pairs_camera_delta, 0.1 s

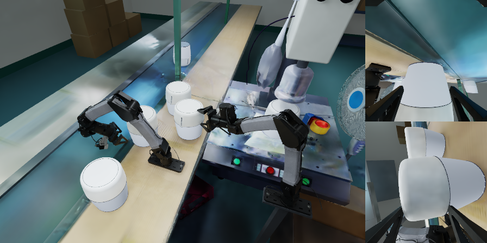R 104 -24 1131, -69 -19 70, 23 86 46, 87. L -346 85 1165, 54 33 78, -55 -56 62, 92. Camera 910, 0 -76 -65

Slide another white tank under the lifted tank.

R: position x=-1 y=-11 z=-6 rotation rx=+2.0 ry=-1.1 rz=+1.2 grip=-10 | L: position x=+5 y=-1 z=-2 rotation rx=-0.3 ry=+0.9 rz=-1.0
